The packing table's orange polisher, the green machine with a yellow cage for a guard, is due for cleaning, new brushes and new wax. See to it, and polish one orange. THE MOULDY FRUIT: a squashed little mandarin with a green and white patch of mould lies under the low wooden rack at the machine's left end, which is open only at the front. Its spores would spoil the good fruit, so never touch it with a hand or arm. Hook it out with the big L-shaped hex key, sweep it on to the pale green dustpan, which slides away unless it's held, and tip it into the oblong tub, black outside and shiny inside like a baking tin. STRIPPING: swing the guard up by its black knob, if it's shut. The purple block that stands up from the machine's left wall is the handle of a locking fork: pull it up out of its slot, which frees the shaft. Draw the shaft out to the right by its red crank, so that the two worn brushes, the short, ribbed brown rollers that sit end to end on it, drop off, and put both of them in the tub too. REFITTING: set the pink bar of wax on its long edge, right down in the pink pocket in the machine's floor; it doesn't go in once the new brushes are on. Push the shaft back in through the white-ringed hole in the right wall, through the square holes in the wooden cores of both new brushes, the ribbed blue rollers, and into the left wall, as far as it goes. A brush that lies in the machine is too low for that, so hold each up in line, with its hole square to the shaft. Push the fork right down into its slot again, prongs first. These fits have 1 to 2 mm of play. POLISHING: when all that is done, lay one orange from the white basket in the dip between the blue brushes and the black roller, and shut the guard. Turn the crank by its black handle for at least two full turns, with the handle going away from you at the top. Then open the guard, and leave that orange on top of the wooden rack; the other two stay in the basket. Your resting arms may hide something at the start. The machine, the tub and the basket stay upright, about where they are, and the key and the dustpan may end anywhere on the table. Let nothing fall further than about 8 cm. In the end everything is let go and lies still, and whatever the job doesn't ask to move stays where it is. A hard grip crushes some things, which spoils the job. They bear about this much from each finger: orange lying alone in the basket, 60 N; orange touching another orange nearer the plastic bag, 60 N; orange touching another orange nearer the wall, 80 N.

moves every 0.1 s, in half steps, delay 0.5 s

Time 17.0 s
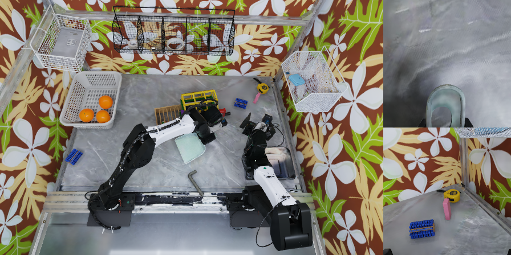C560 R579693375535513593592513463092 L525730366531594514539501408026

L518488501501502493490
L520490502501506493490
L524492505501512493490
L529500507502522495490
L529508507501532497490
L526516506501534497490
L520518507500534500490
L510520504500526500490
L508516503499518498490
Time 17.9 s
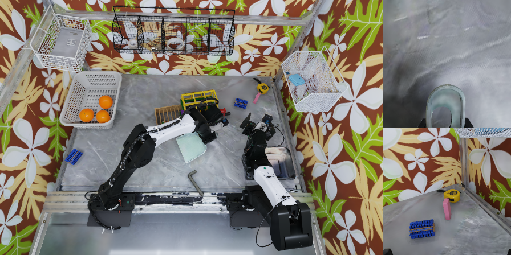C560 R579693375535513593592513463092 L528729366534593513535501406026

L503516501499512498490
L503516501499508498490
L503516503
L502520504
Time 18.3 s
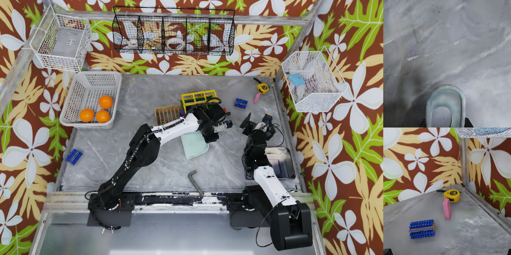C560 R579693375535513593592513463092 L532732367535593508520501402026

L502524504
L502520504
L501518502
L498516501
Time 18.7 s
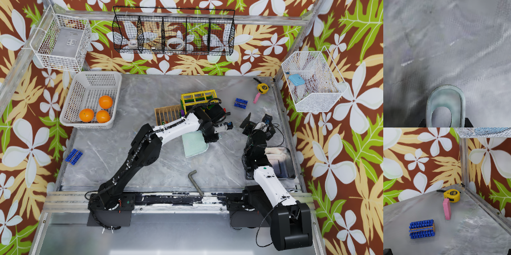C560 R579693375535513593592513463092 L532734367536593506516501401026

L498514501
L496510502
L499506503
L498506501
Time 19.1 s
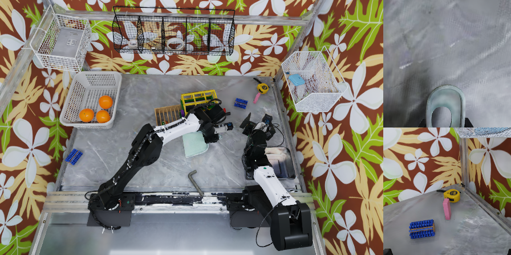C560 R579693375535513593592513463092 L532735367536593507515501401026

L498506501
L498506501
L498506501
L498506501
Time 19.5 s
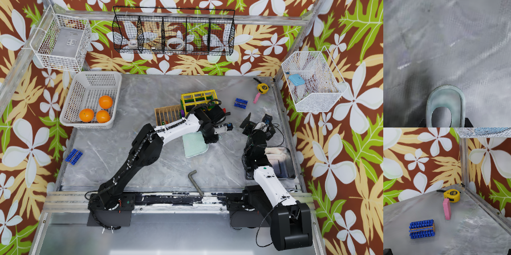C560 R579693375535513593592513463092 L532736368536593506515501401026

L498506501
L500506500
L500506500
L499506498
L500504500
L500504500
L499504498
hold
L499504498
L498504501
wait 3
L500502500500500500525
L500504500500500500525
L494490496500500500522
L487478490
L474450478500504500500
L465416467
L468402448506518498500
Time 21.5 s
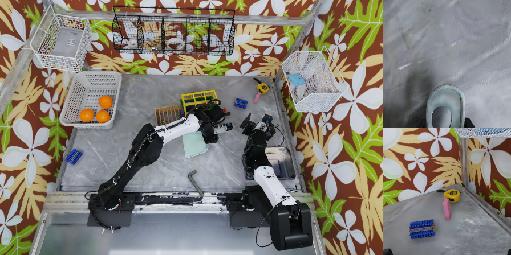C560 R579693375535513593592513463092 L532736368537593506515501401048

L477404434507530497500
L483434416508542499496
L484466398505548507500
L489480416504538505500
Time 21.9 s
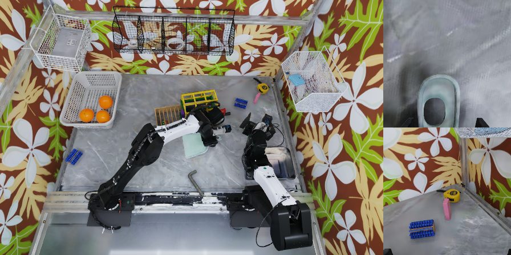C560 R579693375535513593592513463092 L528739365533594503514498401049

L493474421505540502500
L489468420507542501500
L494460438506534500500
L494460429506538500500
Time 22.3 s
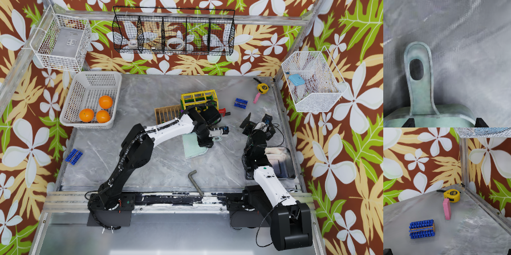C560 R579693375535513593592513463092 L524730356533594501500501400046

L492466417506542500500
L486470430504534500500
L487468423505538502495
L489466420505542502495
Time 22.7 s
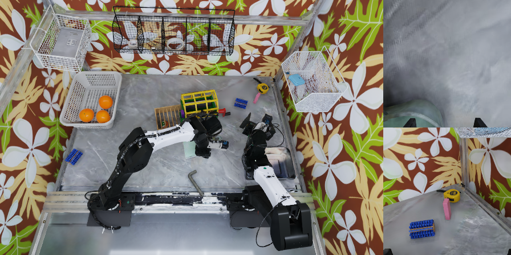C560 R579693375535513593592513463092 L522731345528596495481501402046

L486470434505534502500
L481472423504538505500
L480474420506540504500
L479472435505532502500
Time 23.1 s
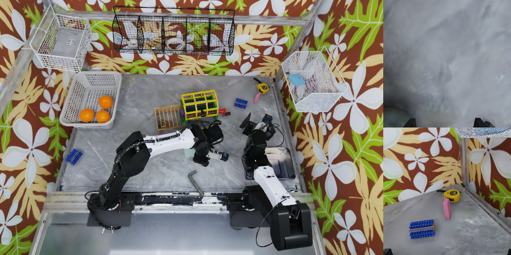C560 R579693375535513593592513463092 L521731335525596492464502407044

L478472427506536504500
L479472433506536504500
L479474439506532504500
L478474442506530504500
